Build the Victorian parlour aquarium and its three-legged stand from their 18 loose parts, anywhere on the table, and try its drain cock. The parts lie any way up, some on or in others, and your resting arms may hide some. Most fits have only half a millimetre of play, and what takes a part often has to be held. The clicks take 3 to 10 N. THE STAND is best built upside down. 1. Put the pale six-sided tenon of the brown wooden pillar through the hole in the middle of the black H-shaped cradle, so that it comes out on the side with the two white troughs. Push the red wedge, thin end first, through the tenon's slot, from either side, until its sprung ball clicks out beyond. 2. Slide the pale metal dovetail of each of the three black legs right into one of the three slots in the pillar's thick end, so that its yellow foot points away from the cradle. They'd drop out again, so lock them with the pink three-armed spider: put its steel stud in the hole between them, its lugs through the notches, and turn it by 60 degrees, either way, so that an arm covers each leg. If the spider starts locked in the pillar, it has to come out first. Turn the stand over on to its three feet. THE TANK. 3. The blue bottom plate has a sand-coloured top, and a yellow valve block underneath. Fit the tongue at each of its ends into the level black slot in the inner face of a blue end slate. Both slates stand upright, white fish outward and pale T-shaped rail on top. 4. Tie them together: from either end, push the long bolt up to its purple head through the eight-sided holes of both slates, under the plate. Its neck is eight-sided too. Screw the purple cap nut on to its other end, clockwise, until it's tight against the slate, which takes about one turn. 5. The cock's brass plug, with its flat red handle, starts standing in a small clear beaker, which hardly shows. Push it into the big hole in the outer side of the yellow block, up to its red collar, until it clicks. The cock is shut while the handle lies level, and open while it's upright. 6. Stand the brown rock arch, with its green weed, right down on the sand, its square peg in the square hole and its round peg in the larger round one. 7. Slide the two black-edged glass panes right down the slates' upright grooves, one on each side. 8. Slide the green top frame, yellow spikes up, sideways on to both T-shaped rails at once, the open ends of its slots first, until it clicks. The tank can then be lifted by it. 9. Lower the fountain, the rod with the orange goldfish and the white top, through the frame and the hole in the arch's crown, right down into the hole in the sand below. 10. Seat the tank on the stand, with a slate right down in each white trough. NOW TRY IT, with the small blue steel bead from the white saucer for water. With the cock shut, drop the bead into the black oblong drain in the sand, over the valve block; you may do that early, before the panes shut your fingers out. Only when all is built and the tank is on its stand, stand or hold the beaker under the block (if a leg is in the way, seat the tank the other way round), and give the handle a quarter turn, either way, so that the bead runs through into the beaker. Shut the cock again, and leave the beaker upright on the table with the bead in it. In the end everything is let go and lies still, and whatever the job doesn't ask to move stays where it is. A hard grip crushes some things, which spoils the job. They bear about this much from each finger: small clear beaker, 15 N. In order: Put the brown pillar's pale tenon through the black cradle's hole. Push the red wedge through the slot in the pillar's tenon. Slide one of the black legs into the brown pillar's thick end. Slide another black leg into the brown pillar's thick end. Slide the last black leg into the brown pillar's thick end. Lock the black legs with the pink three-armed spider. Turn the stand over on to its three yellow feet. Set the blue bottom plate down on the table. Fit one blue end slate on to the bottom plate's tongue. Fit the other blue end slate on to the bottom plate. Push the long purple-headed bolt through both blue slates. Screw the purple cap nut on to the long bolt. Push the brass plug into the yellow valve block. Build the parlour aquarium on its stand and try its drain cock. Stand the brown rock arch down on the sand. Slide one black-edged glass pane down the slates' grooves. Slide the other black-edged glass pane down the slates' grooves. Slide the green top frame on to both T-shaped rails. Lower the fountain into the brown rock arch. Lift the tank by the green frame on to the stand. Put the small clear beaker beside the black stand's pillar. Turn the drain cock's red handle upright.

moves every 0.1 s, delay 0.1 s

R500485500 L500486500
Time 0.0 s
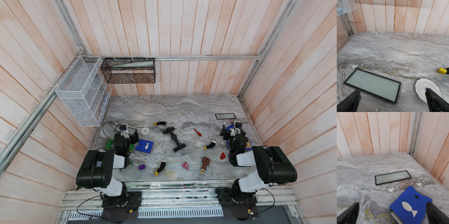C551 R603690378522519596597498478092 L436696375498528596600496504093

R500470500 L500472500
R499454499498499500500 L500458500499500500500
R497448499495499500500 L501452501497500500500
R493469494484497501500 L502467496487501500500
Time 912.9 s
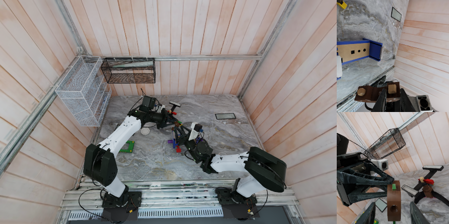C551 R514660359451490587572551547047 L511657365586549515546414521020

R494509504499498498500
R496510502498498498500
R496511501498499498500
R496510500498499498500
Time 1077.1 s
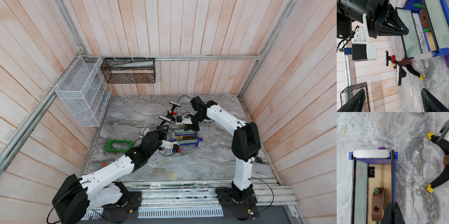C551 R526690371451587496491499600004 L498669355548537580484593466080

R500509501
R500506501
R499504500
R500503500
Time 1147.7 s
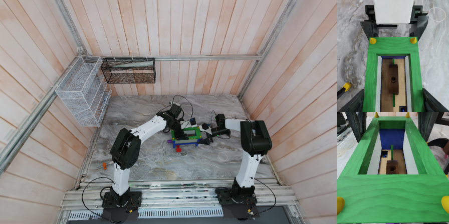C551 R546704366409542494494500600078 L530689364564577504507499400078

L499500504
L499500504
L499500504
R500500499500499500515 L500500502501499500516
R500500500500500500515 L501500501500500500516
R500500501499500500512 L500499501500499500512
R502502505499503498500 L502497495
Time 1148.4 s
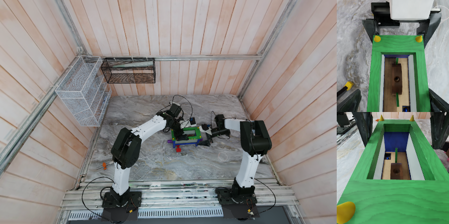C551 R545703364409540492490498600091 L529690366563577505509500400092

R503503506498503498500 L502496494
R503503506498503498500 L502497494
R503503506498503498500 L502496495
R503503506497504498500 L502497495
R503503506497504498500 L502496495
R503503506497504498500 L502496494
R503503506497504498500 L502496495
R503503506497504498500 L502496495
R503503506497504498500 L502496494
R504503506497503498500 L502496494
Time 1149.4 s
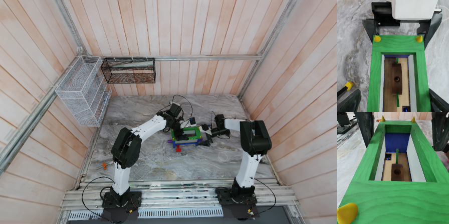C551 R545703364409540493491497600092 L529690366563577505509500400092

R503503505498503498500 L502497494
R503503504498502498500 L502497494
R503503504499502498500 L502497494
R503503504499502498500 L502497494
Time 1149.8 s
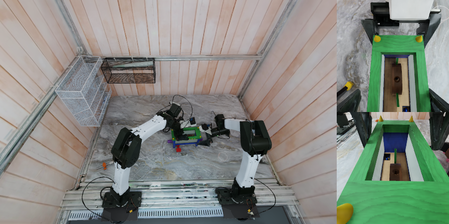C551 R545703365409540493491498600092 L529690366563577505509500400092

R503503503499502498500 L502496494
R503503503498502498500 L502497495
R503503503498502498500 L502497495
R503503502498501498500 L502497495
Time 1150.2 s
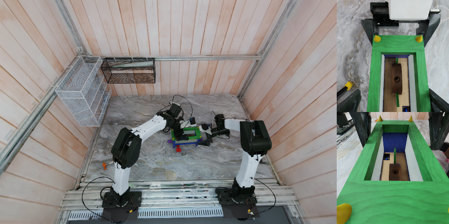C551 R545703365409540493492498600092 L529690366563577505509500400092

R503502502 L502497495
R503502503 L502497495
R503503503 L501497495
R503503503 L501497496
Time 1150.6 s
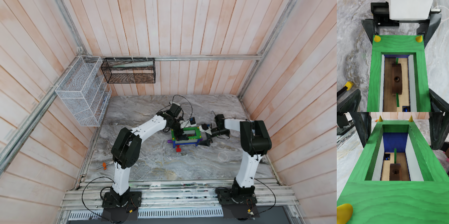C551 R545703364409540493492499600092 L529690366563577505509500400092

R503502504 L500497497
R503502504 L500497497
R503502504 L500497497
R502503504 L500497497
R502503504 L500497497
R502503504 L500497497
R502503504 L500497497
R502503504 L499497497
R502503504 L499497497
R502503504 L500497497
R508500504 L497492497
R513498504 L494486497
R519494503 L490479496
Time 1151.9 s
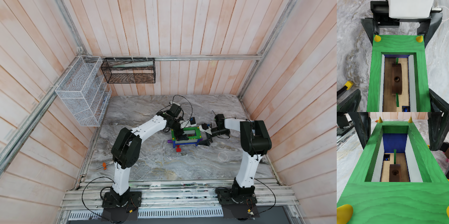C551 R545702365409540493492499600092 L529690366563577506510499400092

R523491502 L487473495
R525488500 L485470495
R525486498498500498500 L483468497
R520477497497499498500 L474473493500501502500
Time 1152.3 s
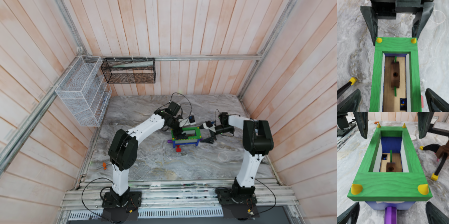C551 R552697368408540495493496600092 L526682366563577507511500401092

R515469496496499498500 L466478489500500504500
R509470496496498497500 L467484486500500505500
R506476494496499497500 L461497484500498508492
R505481493497499497500 L457511481499497511492
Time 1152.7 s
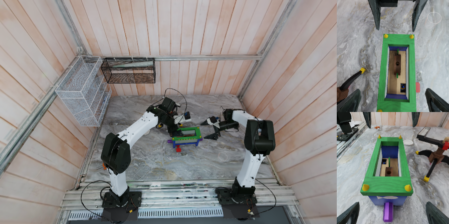C551 R554688369408539494492498600092 L518674364562578512514505401089

R505483494498499497500 L452520480498495513495
R505485496499499497500 L464516486499496510500
R505489497500500497500 L464513488500497510494
R505493496500500497500 L462513487500497511494
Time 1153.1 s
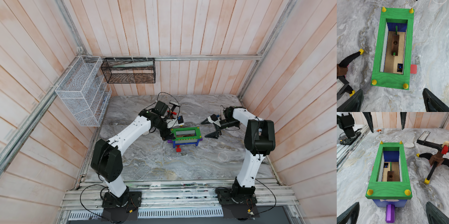C551 R554685368408539492491500600092 L506677360553583516519506402082

R505495496500500497500 L455516484499496513500
R505495496501500497500 L464513486499497510500
R505495497501500497500 L464513486498497511494
R505495497501500497500 L461515485497497512494
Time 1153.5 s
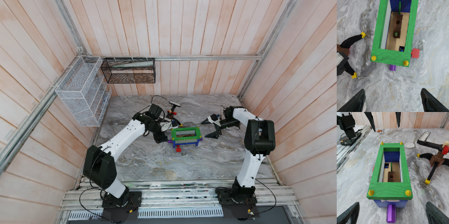C551 R554685368408538492491500600092 L495679357544587520524511403077

R505495497501500497500 L454518482496496514500
R505495497501500497500 L461516483496497512500
R505495497501500497500 L461515482496498512494
R505495497501500497500 L459516481495498512494
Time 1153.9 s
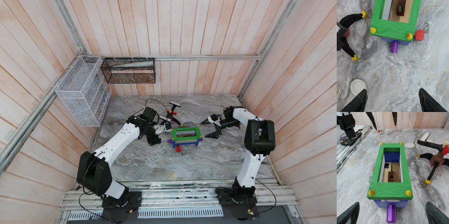C551 R554685368408538492491501600092 L484682354534591523528513405071

R505496498501500497500 L453519479494497514500
R503497499 L462516481494498511500
R502499500 L462516481493499512493
L460516480492499512493
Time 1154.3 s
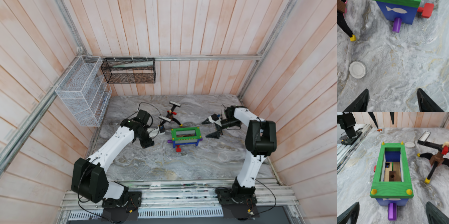C551 R555684367409540492491500600092 L473685351524594523532515406065

L453518477491498513500
L462516478491499511500
L462516477491500511494
L461516476490500511494
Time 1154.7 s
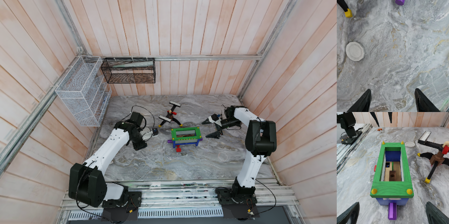C551 R555684367409541492491500600092 L461687348514597522534516407059

L454518474489499512500
L464515476489501510500
L464515476489501510494
L463515475488501510494
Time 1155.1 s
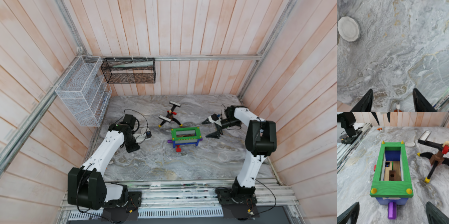C551 R555684367409541492491500600092 L450690344504598518537515408054

L456517472486500511500
L465514474487501509500
L466514474486502508493
L464515473486502508493
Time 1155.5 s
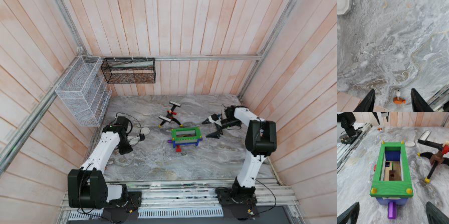C551 R555684367409541492491500600092 L439693341495599513539514409049

L458517470484501509500
L467515472485502507500
L470515473484503506494
L472516474484503504495
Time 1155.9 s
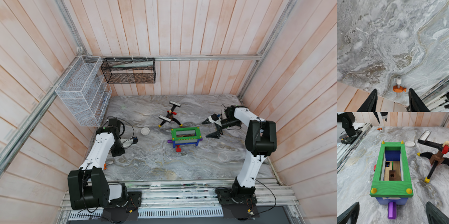C551 R555684367409541492491500600092 L427695337487599507540512409042

L472518474483502504500
L476518475484503503500
L482515479486503502500
L488516481488503501500
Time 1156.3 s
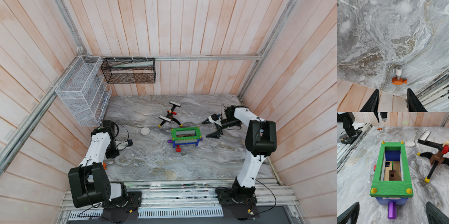C551 R555684367409541492491500600092 L418698333482598499541507409039

L493517483489503499500
L497519484490503498500
L498518485491502498500
L499517486491502498500
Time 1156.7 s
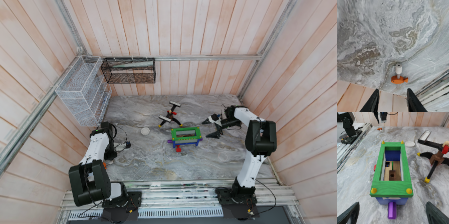C551 R555684367409541492491500600092 L416701332480598497540506409039

L499517486491502498500
L499517486491502498500
L500514485491502498500
L501511486491501498500
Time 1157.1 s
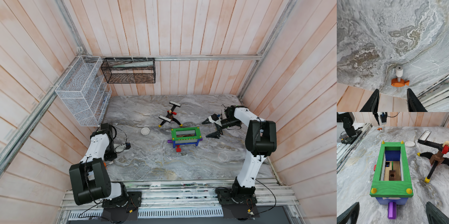C551 R555684367409541492491500600092 L415703332480598497540506408039

L501509486491501498500
L502509485491501497500
L502509485491501497500
L502509485491501497500
L503509485491501497500
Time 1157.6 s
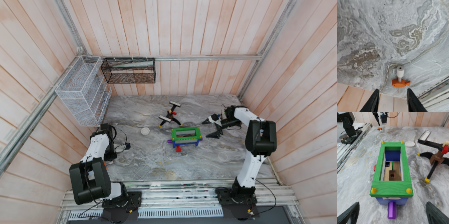C551 R555684367409541492491500600092 L414703333479598497540506409039

L503509485491501497500
L503509485491501497500
L503509484491501497500
L503509484491501497500
L504507485492501497500
L504506487492501497500
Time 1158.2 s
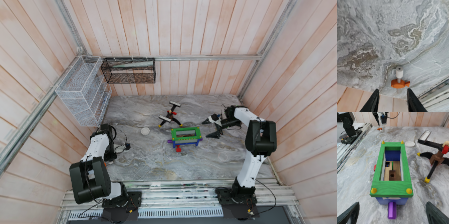C551 R555684367409541492491500600092 L414704332480598496540505408039

L503505488493501498500
L503505488493501498500
L503505488493501498500
L503505488493501498500
L503505488493501498500
L503505488493501498500
L503505488493501498500
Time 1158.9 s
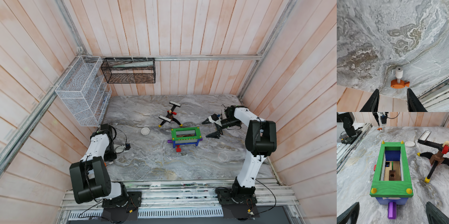C551 R555684367409541492491500600092 L414704332480598496540504408039

L503504490494501498500
L502503492496501498500
L501501495
L501501496
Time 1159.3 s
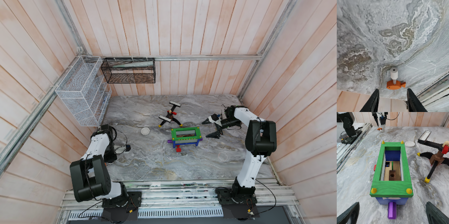C551 R555684367409541492491500600092 L415705330481598492539500408039

L501501497
L501501497
L501500498
L501500498
L501500498
L501500498
L501500498
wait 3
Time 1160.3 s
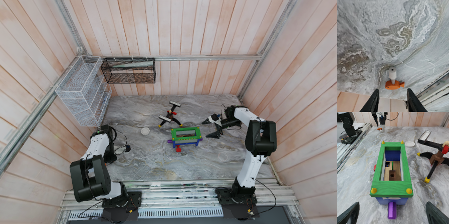C551 R555684367409541492491500600092 L415705329481598491539499408039

hold
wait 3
L500507501500499500500
L499513502500498500500
L499514502
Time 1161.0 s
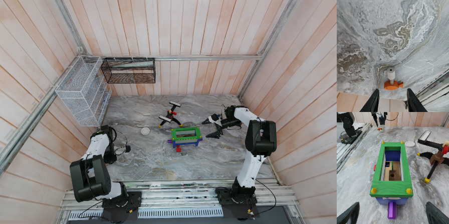C551 R555684367409541492491500600092 L415707328482598489539497408039

L497515504
L497513506502498501500
L496512506502498501500
L497509506
